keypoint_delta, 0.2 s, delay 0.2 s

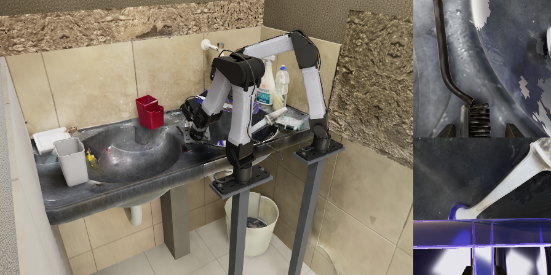R 143 541 1266, 17 87 47, 88 9 -47, 18. L -52 652 1135, -15 74 66, 98 1 21, 42. Camera 663, 0 49 87, 100 0 0

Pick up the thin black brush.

R500500500516502492484498509 L499501501494498500506498503
